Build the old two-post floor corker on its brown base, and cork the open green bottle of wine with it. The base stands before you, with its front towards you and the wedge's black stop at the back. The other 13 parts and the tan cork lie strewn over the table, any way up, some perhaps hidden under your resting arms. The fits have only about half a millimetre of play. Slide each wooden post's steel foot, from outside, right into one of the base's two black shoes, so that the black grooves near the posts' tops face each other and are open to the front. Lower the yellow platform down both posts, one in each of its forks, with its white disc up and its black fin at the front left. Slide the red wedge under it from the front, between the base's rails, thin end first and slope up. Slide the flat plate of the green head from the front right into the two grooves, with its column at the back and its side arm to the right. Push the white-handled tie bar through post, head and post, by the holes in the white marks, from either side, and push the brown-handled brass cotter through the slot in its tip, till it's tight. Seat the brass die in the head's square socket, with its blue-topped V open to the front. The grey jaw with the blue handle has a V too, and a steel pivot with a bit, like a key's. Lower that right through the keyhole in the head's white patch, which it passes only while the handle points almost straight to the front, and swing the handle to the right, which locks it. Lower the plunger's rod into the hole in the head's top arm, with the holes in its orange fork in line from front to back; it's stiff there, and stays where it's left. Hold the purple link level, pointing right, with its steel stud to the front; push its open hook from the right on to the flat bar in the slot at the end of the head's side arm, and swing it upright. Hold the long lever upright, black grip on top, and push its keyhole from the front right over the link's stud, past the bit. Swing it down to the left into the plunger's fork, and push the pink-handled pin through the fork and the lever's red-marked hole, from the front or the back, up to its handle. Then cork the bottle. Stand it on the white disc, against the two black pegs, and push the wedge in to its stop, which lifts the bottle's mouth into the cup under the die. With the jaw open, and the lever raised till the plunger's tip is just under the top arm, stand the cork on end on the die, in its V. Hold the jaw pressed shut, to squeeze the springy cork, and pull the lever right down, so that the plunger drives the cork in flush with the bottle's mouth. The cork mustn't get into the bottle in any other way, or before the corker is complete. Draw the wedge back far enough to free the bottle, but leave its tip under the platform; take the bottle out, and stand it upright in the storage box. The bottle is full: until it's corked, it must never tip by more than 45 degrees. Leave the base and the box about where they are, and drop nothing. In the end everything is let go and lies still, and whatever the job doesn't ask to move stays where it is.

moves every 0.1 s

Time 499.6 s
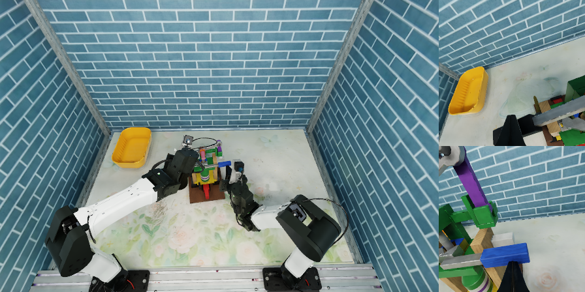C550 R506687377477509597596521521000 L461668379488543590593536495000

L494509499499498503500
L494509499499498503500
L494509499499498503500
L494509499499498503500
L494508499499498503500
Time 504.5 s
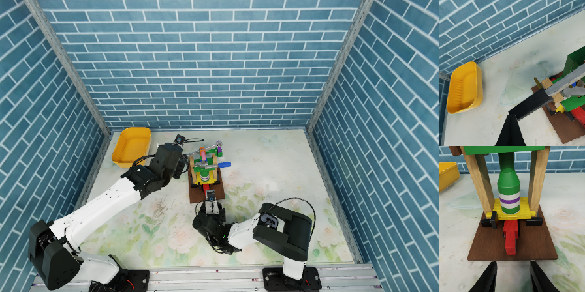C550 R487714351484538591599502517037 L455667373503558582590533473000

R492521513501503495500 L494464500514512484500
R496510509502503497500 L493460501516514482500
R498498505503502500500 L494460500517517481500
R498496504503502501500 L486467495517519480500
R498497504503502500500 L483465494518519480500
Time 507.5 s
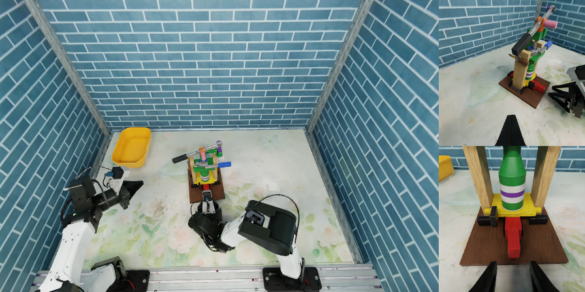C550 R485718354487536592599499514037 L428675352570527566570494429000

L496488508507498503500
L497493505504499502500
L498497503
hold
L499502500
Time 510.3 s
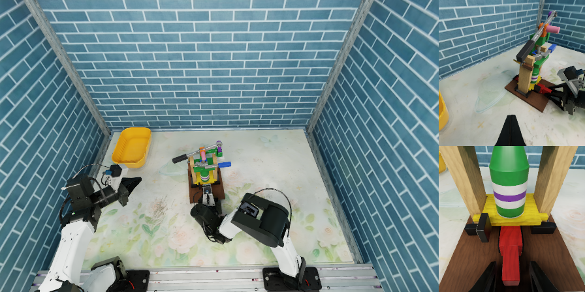C550 R485723363488538592599498514037 L427673354568526569571499430000

R498498501
R498498501
R498498501
hold
R500500501500500500462
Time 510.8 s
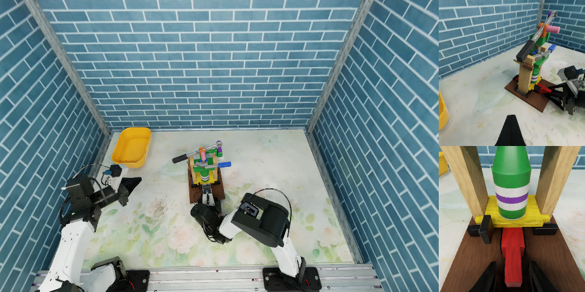C550 R484722363487538592599499515027 L427673354568526569571499430000

R500500501499501500463
R500500500499501500484
R500500500499500500485
R500500500500500500485
R500500500500500500485
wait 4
R500500497
R500500494
R500500491500501500490
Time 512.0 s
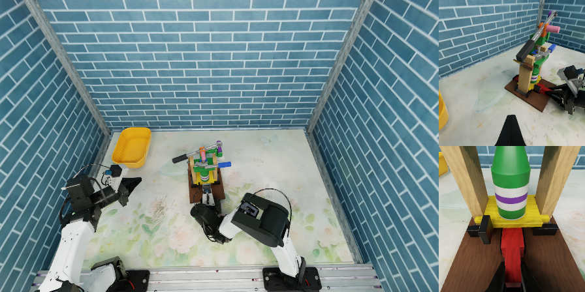C550 R484722363487538592599499515016 L427673354568526569571499430000

R501500489
R502500487
R502500486
R503500487
R503500488
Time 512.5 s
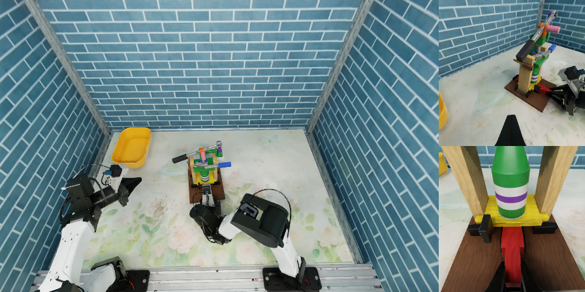C550 R484722362488538592599499514016 L427673354568526569571499430000

R503500489
R503500489
R503500489
R503500490
R502500494
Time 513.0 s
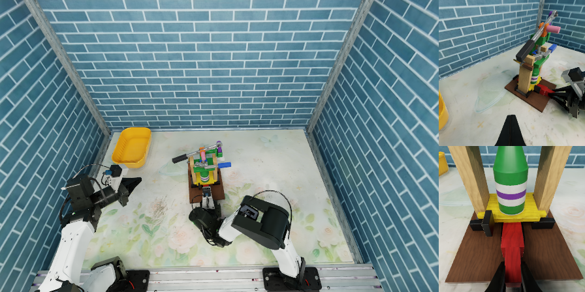C550 R484722360488538592599499513016 L427673354568526569571499430000

R502500499
hold
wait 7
R502500494
R504501487
R505501489
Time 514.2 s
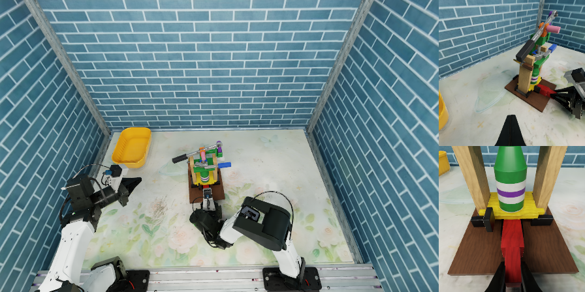C550 R485722357487538592599499515016 L427673354568526569571499430000

R504501487
R503501487
R504501486
R503501490
R502501492
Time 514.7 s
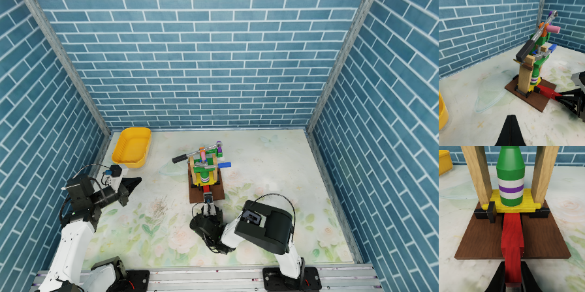C550 R486722353486538592599499515016 L427673354568526569571499430000

R501500491
R501500490
R501500489
R501500490
R501500493
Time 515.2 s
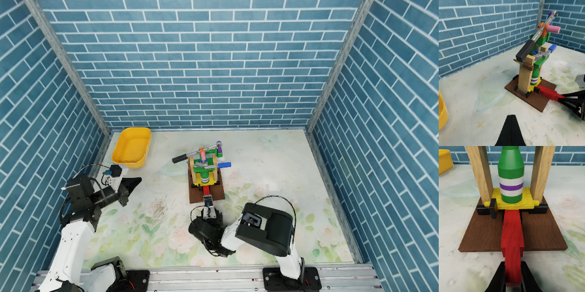C550 R486722350487538592599499514016 L427673354568526569571499430000

R501500495
R500500497
R500500498
hold
hold
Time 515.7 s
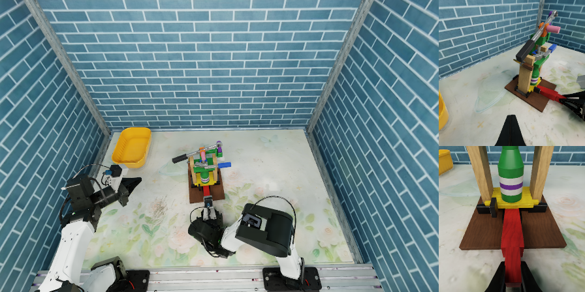C550 R486722349487538592599499514016 L427673354568526569571499430000

hold
hold
hold
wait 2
R500500501500500499526
R500500501500500500526
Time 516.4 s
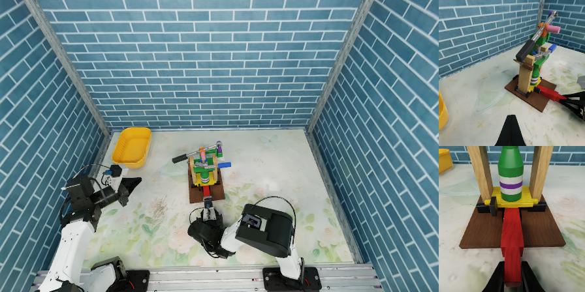C550 R486723349488538592599498514030 L427673354568526569571499430000

R500499501500500500521
R498497501
R498497501
R498497501
R499496498
R499494494
R500493490
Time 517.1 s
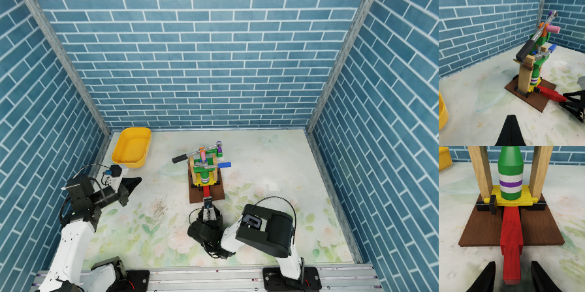C550 R486722348488538592599498514041 L427673354568526569571499430000

R501493488
R504493485 L508506509498494502500
R507494482 L517513518496488504500
R510487475499500497500 L522514523495482505500
R512481470498500496500 L515509527497475504500
